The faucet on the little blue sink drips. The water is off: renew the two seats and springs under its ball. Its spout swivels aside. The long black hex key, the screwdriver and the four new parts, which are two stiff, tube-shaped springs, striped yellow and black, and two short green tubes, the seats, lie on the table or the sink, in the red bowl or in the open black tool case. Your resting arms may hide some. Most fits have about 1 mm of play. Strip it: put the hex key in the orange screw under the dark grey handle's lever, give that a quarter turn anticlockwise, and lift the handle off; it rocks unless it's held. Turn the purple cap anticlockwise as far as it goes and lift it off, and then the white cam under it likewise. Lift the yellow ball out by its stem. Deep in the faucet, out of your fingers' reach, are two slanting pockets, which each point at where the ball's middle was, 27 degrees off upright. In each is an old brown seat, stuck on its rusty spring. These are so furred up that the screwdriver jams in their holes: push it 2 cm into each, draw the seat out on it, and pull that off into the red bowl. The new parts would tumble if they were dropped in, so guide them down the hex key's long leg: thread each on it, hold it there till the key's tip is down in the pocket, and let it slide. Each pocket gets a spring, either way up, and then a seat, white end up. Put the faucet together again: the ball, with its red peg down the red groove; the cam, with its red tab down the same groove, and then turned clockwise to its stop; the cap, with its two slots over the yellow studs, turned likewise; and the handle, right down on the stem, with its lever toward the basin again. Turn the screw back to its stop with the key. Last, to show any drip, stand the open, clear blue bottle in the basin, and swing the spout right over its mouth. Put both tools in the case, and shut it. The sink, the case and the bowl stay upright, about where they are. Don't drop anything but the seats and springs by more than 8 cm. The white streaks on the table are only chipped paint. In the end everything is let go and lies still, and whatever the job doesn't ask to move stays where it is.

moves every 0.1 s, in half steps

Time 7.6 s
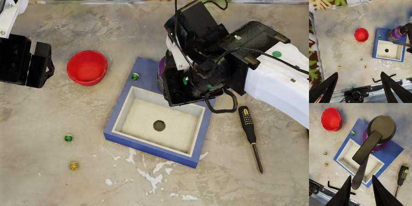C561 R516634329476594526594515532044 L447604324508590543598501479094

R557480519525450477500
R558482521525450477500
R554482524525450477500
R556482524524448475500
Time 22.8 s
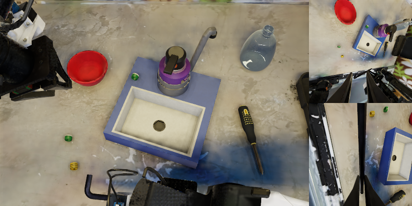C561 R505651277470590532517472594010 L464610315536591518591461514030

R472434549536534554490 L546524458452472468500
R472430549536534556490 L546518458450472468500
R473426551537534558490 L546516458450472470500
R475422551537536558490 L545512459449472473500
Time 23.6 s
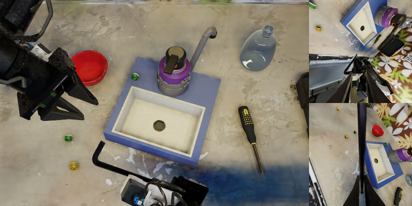C561 R503644286454562564551459576010 L476613306559581494570453553030

R485408550537538565490 L538502456440474479500
R486404547537538566490 L535500455440476479500
R490404546537538566490 L535498455438476480500
R491416536528530555490 L526500466453482486500
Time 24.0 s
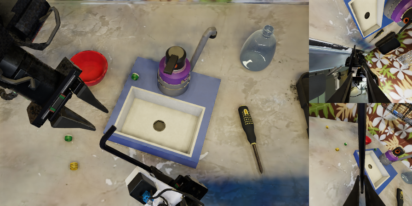C561 R502639290452542577568462563010 L481613301567572483559462571030

R495428528519522540490 L524498468457484487500
R497434519513516532490 L523498471459484486500
R500448515511512524490 L521500471459484486500
R501456512509510518490 L516498475466488491500
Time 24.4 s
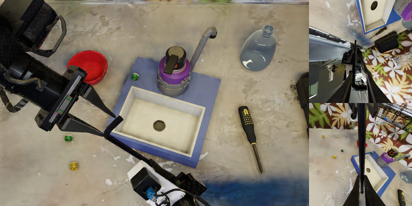C561 R501635292453534581574466558010 L485613298572565477552470580030

R501460510507508517490 L514492475470490490500
R500466508506506513490 L514492475472490489500
R499474504505504511490 L515494473468490490500
R499480502502502508490 L517492470468488488500
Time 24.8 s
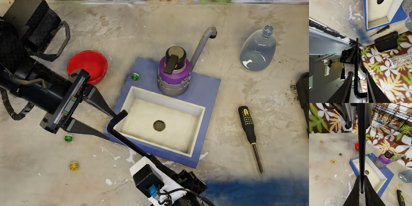C561 R502631293454529584578468554010 L487613297576560474547477585030

R498486501 L511488474475490490500
R500494500 L506488478481494493500
L503488482486496495500
L502492483488498495500
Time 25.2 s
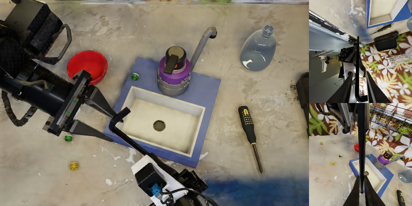C561 R502630293453528584578469554010 L488612296578557473544480587030

L500492484489498497500
L500494484491500496500
L498494486491500498500
L498498486494500500500
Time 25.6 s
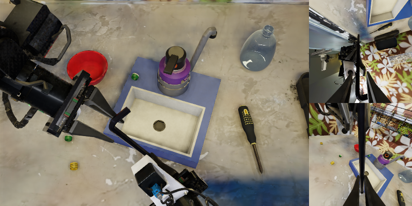C561 R502630293453528584578469554010 L489612295579555472544482588030

L497500490
L498500492
hold
hold
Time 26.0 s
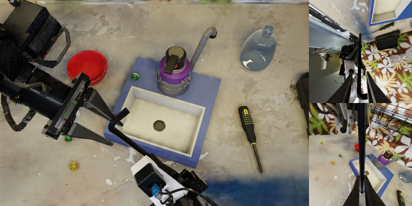C561 R502630293453529584578469554010 L488611294579555471544483588030

hold
hold
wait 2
L513510496
L525518493
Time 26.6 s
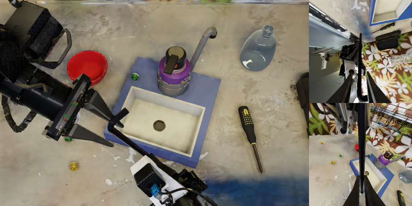C561 R501630293453529583578469555010 L489612293578554470544485588030

L527520493
L525516501
L521514509506496498500
L522514511506496498500
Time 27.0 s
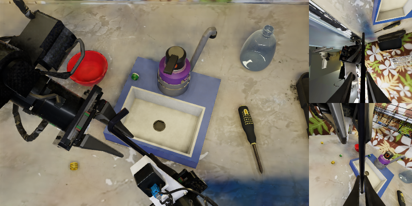C561 R501630293453529583578469555010 L493615290578554469545486588030

L518512512506496500500
L518512512506496500500
L517512510508496500500
L517514508508496500500
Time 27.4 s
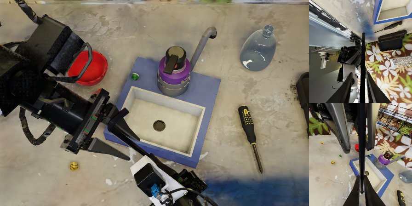C561 R501630293453529583578469555010 L495616289578553468545487588030

L513510509508496500500
L510506514508496500500
L508504512506498500500
L505504511506500500500
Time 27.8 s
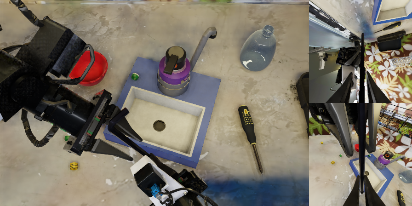C561 R501630293453529583578469555010 L496617289579554470543486589030

L505504509506500500500
L505504509506500500500
L505504509506500500500
L504504505
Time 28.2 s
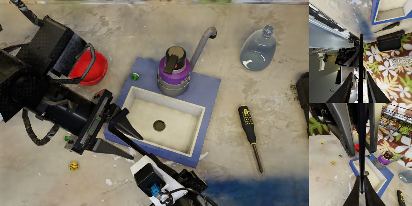C561 R501630293453529583578469555010 L496617290579554471543484589030

L503504503
hold
hold
hold
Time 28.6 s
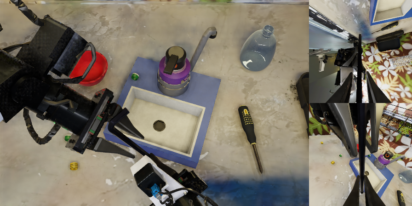C561 R502630293453529584578469554010 L497617291579555472543483588030

L499502498498500501470
L499502498498500501470
L499502498498500501487
L498502499498500501491
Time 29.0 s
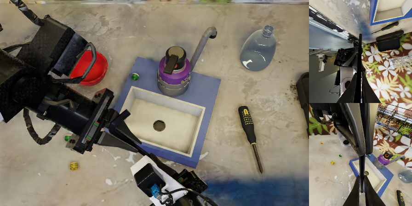C561 R502630293453529584578468554010 L497617291579555472543483589010

L498502499498500501491
L498502499498500501491
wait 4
R498498499500500500520
R498498499500500500520
R498498501500500500517
R502504501 L501496502
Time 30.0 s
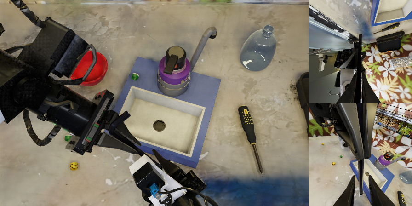C561 R501629293452528583578470555029 L497618290579555471543485589010

R504506501 L501494504
R504506501 L501494504
R504506501 L503494503
R504506501 L502494501
R514502484 L502494501
R521498471 L501494502
R527494463 L501494502
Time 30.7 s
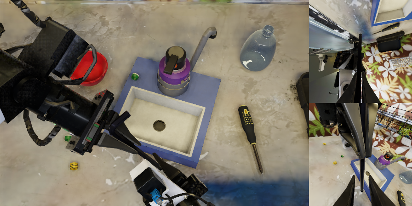C561 R501628290451528583577470556029 L497618290578555471543485589010

R530498467 L502494501
R533506476501506496500 L502494501
R527512486500506494500 L502494501
R526512489500506494500
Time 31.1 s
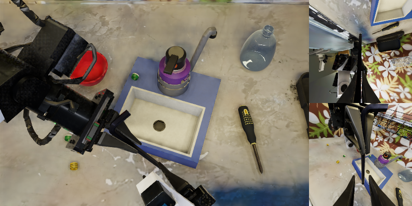C561 R503626286450527582577470556029 L497617290579555472543484589010

R524514489500506494500
R523512485500506494500
R523508487499506496500
R523506487499506496500
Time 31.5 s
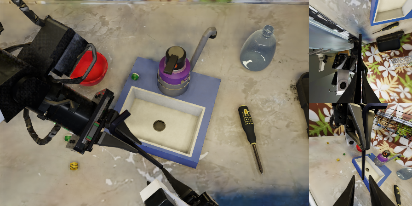C561 R505627283451528583577469556029 L497617290579555472543484589010

R519502493
R515502496
R511500501
R509498502
